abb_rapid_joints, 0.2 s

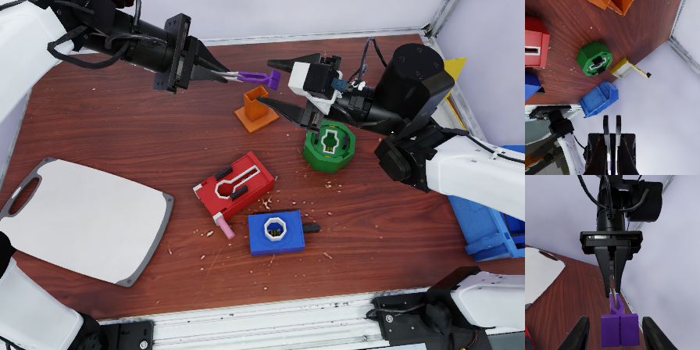R joints 24 81 43 40 -42 -31, 325 -32 281, 40 92 2, 77 -35 54, 46. L joints -20 105 105 -58 45 -89, 371 43 260, 10 -79 -61, 79 -31 53, 10. Camera 10 11 617, 44 -5 -90, -9 -100 0
T_ROB_R: MoveAbsJ [23.8,80.6,42.8,39.9,-42.1,-31.3], vmax, fine, tool0;
T_ROB_R: g_MoveTo 46.3;
T_ROB_L: MoveAbsJ [-19.8,104.9,104.6,-58.1,45.2,-88.8], vmax, fine, tool0;
T_ROB_L: g_MoveTo 10.1;

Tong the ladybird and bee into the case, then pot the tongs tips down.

T_ROB_R: MoveAbsJ [24.4,83.5,45.0,40.7,-43.1,-31.2], vmax, fine, tool0;
T_ROB_R: g_MoveTo 47.1;
T_ROB_L: g_MoveTo 4.8;
